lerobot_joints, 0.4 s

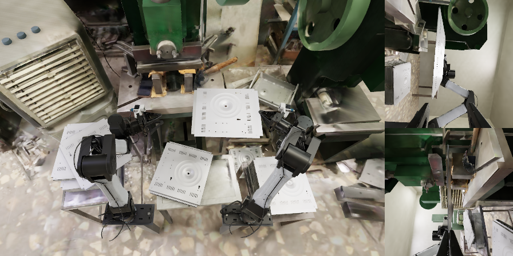R joints -34 118 54 62 -83 87, 425 -335 154, 66 75 0, 0 -1 -100, 2. L joints 6 103 36 68 74 -96, 369 128 177, 38 -92 0, 7 3 100, 47. Camera -136 -17 966, 51 0 -86, 1 -100 0
{"right_j1.pos": -34.0, "right_j2.pos": 117.8, "right_j3.pos": 53.6, "right_j4.pos": 61.9, "right_j5.pos": -83.0, "right_j6.pos": 87.0, "right_grip.pos": 3, "left_j1.pos": 6.4, "left_j2.pos": 103.1, "left_j3.pos": 36.4, "left_j4.pos": 67.8, "left_j5.pos": 74.0, "left_j6.pos": -95.9, "left_grip.pos": 49}

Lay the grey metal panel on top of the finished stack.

{"right_j1.pos": -41.3, "right_j2.pos": 121.0, "right_j3.pos": 51.7, "right_j4.pos": 61.0, "right_j5.pos": -84.4, "right_j6.pos": 82.4, "right_grip.pos": 0, "left_j1.pos": 7.3, "left_j2.pos": 98.4, "left_j3.pos": 42.4, "left_j4.pos": 55.0, "left_j5.pos": 64.9, "left_j6.pos": -94.6, "left_grip.pos": 50}
